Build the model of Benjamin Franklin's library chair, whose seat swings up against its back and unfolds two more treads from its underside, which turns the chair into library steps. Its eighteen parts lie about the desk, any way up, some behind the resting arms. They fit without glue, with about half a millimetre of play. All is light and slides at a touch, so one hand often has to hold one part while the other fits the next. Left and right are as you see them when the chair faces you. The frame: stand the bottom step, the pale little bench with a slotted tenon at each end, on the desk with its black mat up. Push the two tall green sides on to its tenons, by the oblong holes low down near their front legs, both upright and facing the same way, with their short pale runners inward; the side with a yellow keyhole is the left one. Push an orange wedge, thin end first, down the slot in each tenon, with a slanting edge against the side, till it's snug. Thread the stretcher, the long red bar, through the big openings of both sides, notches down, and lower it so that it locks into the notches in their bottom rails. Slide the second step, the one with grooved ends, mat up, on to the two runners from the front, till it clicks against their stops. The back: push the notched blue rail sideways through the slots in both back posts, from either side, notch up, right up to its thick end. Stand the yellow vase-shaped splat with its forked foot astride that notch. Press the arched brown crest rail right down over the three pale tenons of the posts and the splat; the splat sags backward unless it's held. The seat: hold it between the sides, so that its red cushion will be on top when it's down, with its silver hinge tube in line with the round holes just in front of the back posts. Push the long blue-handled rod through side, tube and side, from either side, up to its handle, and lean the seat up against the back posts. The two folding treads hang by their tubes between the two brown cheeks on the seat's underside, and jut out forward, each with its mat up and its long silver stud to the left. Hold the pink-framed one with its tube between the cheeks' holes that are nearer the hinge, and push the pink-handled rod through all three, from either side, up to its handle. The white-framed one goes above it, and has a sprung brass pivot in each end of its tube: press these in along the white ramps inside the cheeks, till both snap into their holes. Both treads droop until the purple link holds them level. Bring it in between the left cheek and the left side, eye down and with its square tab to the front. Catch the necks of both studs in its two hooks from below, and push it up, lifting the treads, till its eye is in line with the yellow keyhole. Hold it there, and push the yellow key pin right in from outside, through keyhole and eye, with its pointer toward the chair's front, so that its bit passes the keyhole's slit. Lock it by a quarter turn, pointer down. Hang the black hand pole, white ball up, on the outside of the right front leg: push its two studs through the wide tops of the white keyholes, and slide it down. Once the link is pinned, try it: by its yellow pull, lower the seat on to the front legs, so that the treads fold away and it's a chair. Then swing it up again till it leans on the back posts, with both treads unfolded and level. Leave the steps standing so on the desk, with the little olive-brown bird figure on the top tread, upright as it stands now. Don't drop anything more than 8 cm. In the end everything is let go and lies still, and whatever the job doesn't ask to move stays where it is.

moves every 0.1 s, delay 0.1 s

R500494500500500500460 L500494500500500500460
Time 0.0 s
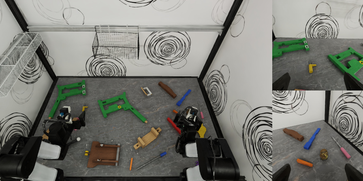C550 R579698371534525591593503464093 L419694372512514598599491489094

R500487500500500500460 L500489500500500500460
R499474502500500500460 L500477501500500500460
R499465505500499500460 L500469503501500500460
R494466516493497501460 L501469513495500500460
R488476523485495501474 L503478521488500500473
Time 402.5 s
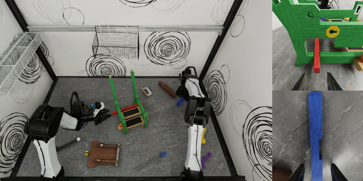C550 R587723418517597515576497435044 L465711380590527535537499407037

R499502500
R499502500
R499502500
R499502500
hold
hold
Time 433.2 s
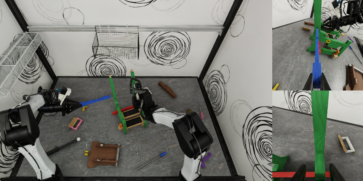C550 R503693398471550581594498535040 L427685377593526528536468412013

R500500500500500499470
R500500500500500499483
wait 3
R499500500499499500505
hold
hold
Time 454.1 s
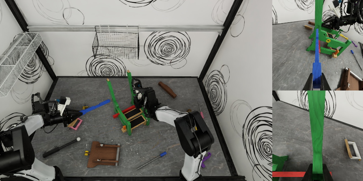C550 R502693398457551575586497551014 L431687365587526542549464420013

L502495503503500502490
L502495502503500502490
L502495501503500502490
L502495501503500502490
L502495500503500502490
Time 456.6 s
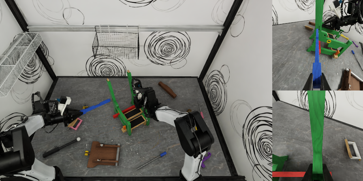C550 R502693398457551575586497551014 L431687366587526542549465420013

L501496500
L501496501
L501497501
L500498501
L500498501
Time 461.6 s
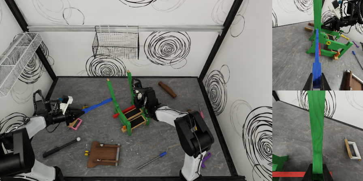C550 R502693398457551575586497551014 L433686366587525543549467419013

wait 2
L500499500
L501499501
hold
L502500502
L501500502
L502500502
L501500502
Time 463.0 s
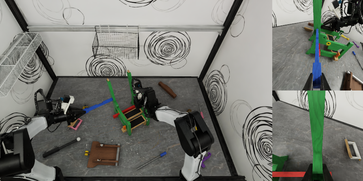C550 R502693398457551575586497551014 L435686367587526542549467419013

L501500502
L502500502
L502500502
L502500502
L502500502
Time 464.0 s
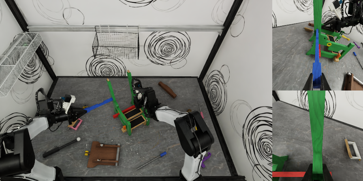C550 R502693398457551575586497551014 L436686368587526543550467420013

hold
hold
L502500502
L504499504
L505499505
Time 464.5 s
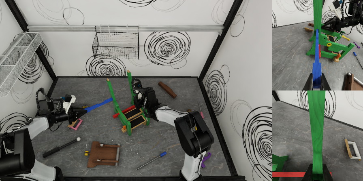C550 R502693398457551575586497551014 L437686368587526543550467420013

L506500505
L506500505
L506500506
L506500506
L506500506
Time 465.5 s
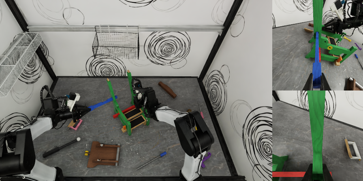C550 R502693398457551575586497551014 L441685371586527543550467420013

L507501507
L507501507
L507501507
L507501507
L507500507
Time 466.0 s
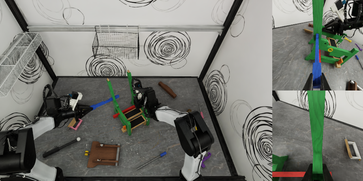C550 R502693398457551575586497551014 L444685373586527543550467420013

L507500507
L507500507
L507500508
L507500508
L508500508
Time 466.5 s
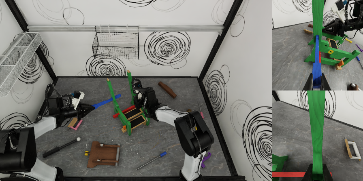C550 R502693398457551575586497551014 L446686374586527544551467420013

L508500508
L508500508
L508500508
L508499509
L508499509
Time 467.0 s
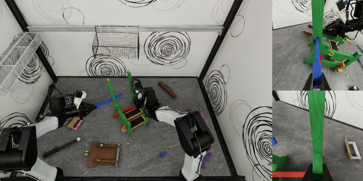C550 R502693398457551575586497551014 L448686375586526544551467420013

L509499509
L509499509
L509499509
L509499509
L509499509
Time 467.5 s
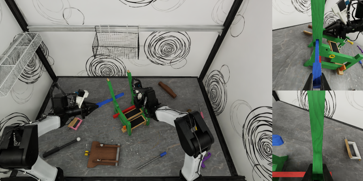C550 R502693398457551575586497551014 L451686377586526544551467420013

L509499510
L509499509
L509499509
L509499509
L509499510
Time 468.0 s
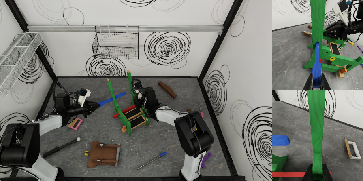C550 R502693398457551575586497551014 L453686378586526544551467420013

L509499510
L509499510
L509499509
L509499509501500499490
L509499510
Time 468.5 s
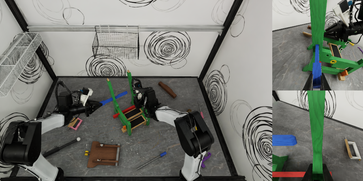C550 R502693398457551575586497551014 L456686380586526544551467420013

L509499510
L509499510
L510499509
L508499508
L506499507
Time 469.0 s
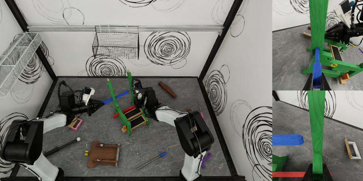C550 R502693398457551575586497551014 L458686381586526544551466421013

L504499506
L504499506
L503499505
L501499504
L501499504
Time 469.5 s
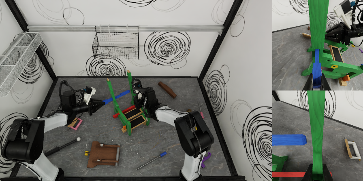C550 R502693398457551575586497551014 L459686382586526544551466421013

L501499504
L501499504
L501499503
L501499503
L500499502
L499499502
L499499502
L499498502
L499499502
L499498502
L499499502
L499499502
L499499502
L499499501
L499499502
L499499501
L499499501
L499499501
L500498502
L501498503
L501498503
L502499504
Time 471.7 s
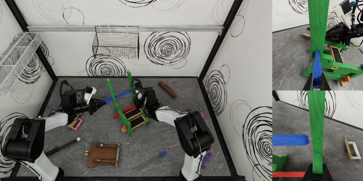C550 R502693398457551575586497551014 L460686383586526543550466420013

L502499503
L503499504
L502498504
L503498504
L503498504
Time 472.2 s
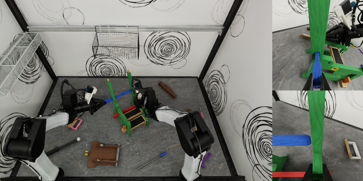C550 R502693398457551575586497551014 L461686383587526543550466420013

L503499504
L503498504
L503499504
L503498504
L503498504
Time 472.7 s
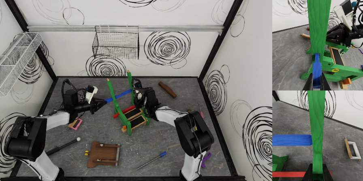C550 R502693398457551575586497551014 L462686384587526543550466420013

L504498503
L504499503
L503499503
L502499502
L501498502
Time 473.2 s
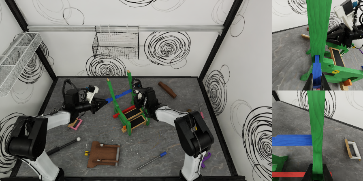C550 R502693398457551575586497551014 L463686384586526543550466420013

L501498502
L501498502
L501499502
L501498502
L501499502
L501499502
L501499502
hold
L500499501
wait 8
L501499502
L502499503
L503499503
L504499504
L504499504
L503499503
L503499503
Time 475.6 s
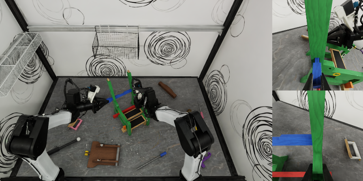C550 R502693398457551575586497551014 L464686385586526544550467420013

L503499503
L503499504
L503499504
L503499503
L503499503
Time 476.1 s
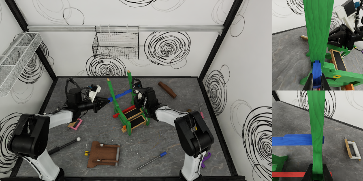C550 R502693398457551575586498551014 L466686386586526543550467420013

L503499503
L503499503
L503499503
L502499502
hold
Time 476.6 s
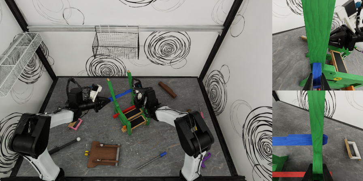C550 R502693398458551575586498551014 L467686387586526544550467420013

hold
hold
hold
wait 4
R500501500500500500526 L499500500
R500500500500500500526 L498502500
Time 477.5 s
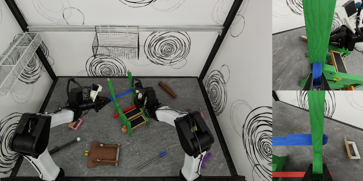C550 R503693398458551575586497550018 L467686387586526543550467420013

R503497495500500500516 L498502500
R506494490 L498503500
R509491485 L497503500500500500516
R511484482 L497502500500500500516
R510484484 L494501497500500500514
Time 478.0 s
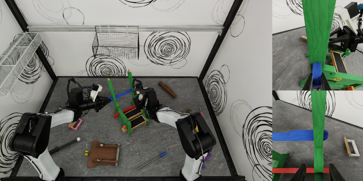C550 R504693395458551575586497550039 L467686387586525544550467420021

R509489485 L490502494
R516493488497501499500 L485502491
R524495489496503498500 L482501487
R538489487495506498500 L478500485
R547483484495508498500 L477500482
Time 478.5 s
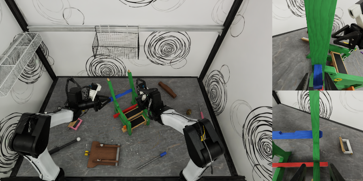C550 R509686392459549577587497548039 L465684388586524544550467420028

R560482479493511497540 L482502481498502502500
R567485476491513495540 L485504482497502502500
R576503480485515493532 L489506483497502502500
R580519485480517491511 L491508485497502501500
R582535489474518490506 L493508486497501501500
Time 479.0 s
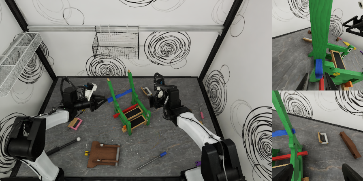C550 R534676388475553581595497531086 L461682386586524545550469419028

R580536490473517491500 L493508487497501501500
R578534488472517492500 L493507488497501501500
R578535482471517493500 L493506488497501501500
R576535473470517495500 L493506488497501501500
R575533466469516497500 L493506488497501501500
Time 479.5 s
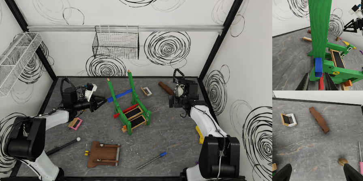C550 R567686387500575566600494506089 L461683386586524544550468420028

R571535457467515499500 L493506488
R566536451464514501500 L493505488
R552541444462510504500 L494504490
R540544441460507506500 L496504492
R526543441461504509500 L496505492
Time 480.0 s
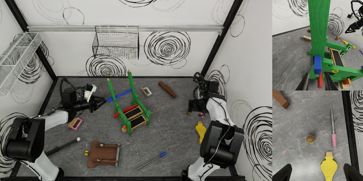C550 R596697376512593535599493486089 L460683385586525544550468420028

R518538443463502510500 L496504492
R509533453470500509500 L496504492
R503529461477499508500 L496504492
R498524472484498506500 L496504492
R496521479489498504500 L496504493
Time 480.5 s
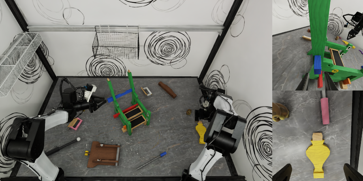C550 R604710363505600503599496483089 L460683384586525544550467420028

R496515482491499503500 L496503494
R496512483492499503500 L497502496
R497509485493499503500 L498502497
R496508485493499503500 L499502497
R496508485493500503500 L499502498
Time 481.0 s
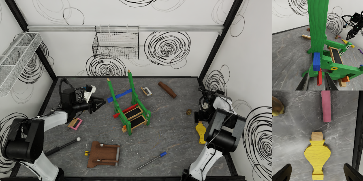C550 R604712361505600501599496485089 L460684383586526543550467420028

R496508485493500503500 L499501498
R496507485493500503500 L499501498
R496507484492500503500 L499501498
R496507484492500503500 L499501498
R496507484492500503500 L499501498
R496507484492500503500 L499501498
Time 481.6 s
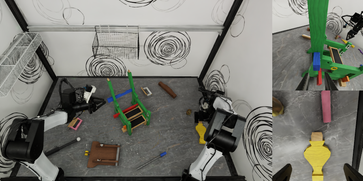C550 R604713362505600501599495485089 L460684383586526543550467420028

R496507485492500503500 L499501498
R495507485492500504500
R496506486493500503500
R496505487494500503500
R497504488495500503500
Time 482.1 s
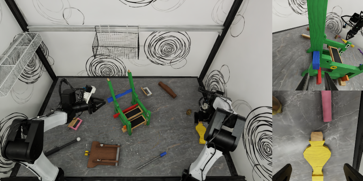C550 R604714361505600500599496485089 L459684383587526543550467420028

R497504488495500503500
R496504488495500503500
R496504488495500503500
R496504488495500503500
R496504488495500503500
R496503489495500502500
R496504488495500502500
R496503490495500502500
R496502491495500502500
R497502492496500502500
R497502492496500502500
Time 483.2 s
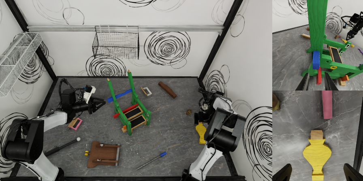C550 R604714360504600499599496484089 L459684383587526543550467420028

R498502493496500502500
R497502493496500502500
R497502493496500502500
R498502493497500502500
R498502493497500502500
R498502493497500502500
R497502494497499502500
R497502494497499501500
R497502494497500501500
R498502494497500501500
R497501494497500502500
R497501494497500502500
R497501495497500502500
R498502495497500501500
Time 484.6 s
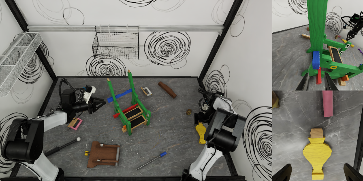C550 R603714359503600498599496485089 L459684383587526543550467420028

R498501495
R498501496
R498506495
R498510495497500501500
R499515494497500501500
R499518495
R500516497
R501513498
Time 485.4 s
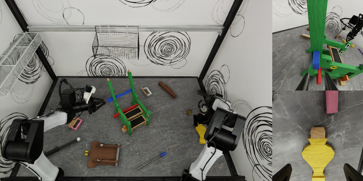C550 R603718358502600496599497485089 L459684383587526543550467420028

R501511499
R501511499
R501510498
R501510498
R500510498
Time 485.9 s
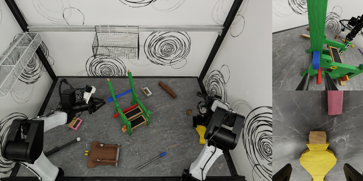C550 R603721358503600496599497485089 L459684383587526543550467420028

R500508498
R500506497
R500504497
R500504497
R500503497
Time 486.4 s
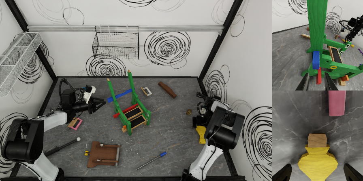C550 R603723358503600496599497485089 L459684383587526543550467420028

R500503497
R500503497
R500503497
R500503497
R500503497
R500502497
R500501497
R500500498
hold
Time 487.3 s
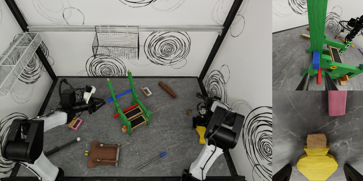C550 R603723358503600495599497485089 L459684383587526543550467420028

R499500498
R499500498
hold
hold
R499500498
R499500498
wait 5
R500500500500500501460
R500500500500500501460
R500500501500500500460
R500500501500500500460
R500500501500500500460
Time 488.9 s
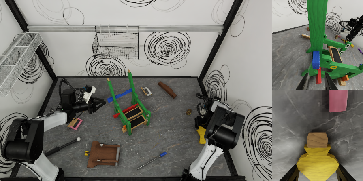C550 R603723357502600495599497485062 L459684383587526543550467420028

R500500501500500500460
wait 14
R500488501 L504498490502502500500
R500476501 L508496480503504500500
R501457495503502499490 L515494469505507500500
R502442487504504498490 L522491465507510500500
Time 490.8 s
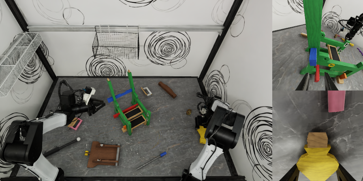C550 R603721357502600494599497485062 L459685379587526542549466420028

R492432501512501494490 L530494475506512500500
R484428521519497491490 L534498488505513500500
R470442546523492490490 L530501498503511500500
R458457563524488491490 L525502503502508500500
R450466568525487493490 L516501505502505500500
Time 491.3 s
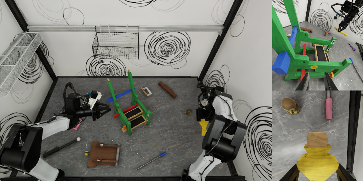C550 R598701363510599509599491490062 L470683371592524532538470412028

R449466570527487495490 L510501504502503500500
R446461568529488497490 L506500505502502500500
R443457567531489498490 L506500505
R437454562531489500490 L506500505
R433452557530489502490 L506501505
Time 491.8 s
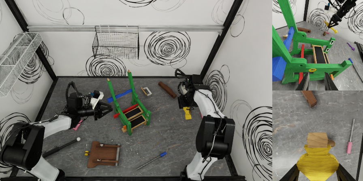C550 R574693385509593536599487510062 L471683371592524530536471412028

R431447551530490504490 L506501504
R429444547530490506490 L506501504
R426444539529490508490 L506501504
R424443534529490509490 L505501504
R422441526528490511490 L505501504
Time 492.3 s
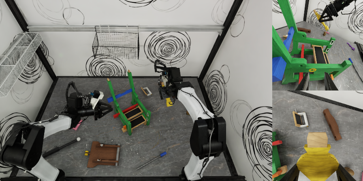C550 R545680398496581559596486525062 L471683371592524530536471412028

R421438521527490512490 L505501504
R421435515527489514490 L506501504
R421432510526489516490 L506501504
R424434504525490517490 L505501504
R426434499523490518490 L504500503
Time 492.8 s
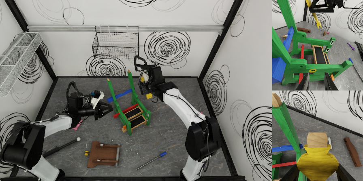C550 R513666400475564573591489541062 L472683371592524529536471411028

R432439498522491518490 L503500503
R437443498520492518490 L503500503
R448457507518495516490 L503500503
R455468515516497515490 L503500503
R468479522514500514490 L504500503
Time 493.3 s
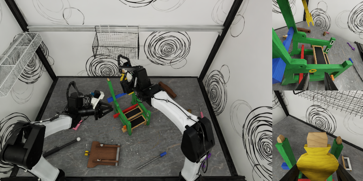C550 R488656397457548576585494552062 L472683371592524529536471411028

R477485525512501512490 L504500503
R483484522512502512490 L503500502
R486482520512502511490 L503500501
R490480513512501511490 L502500501
R493483508511501510490 L502500501
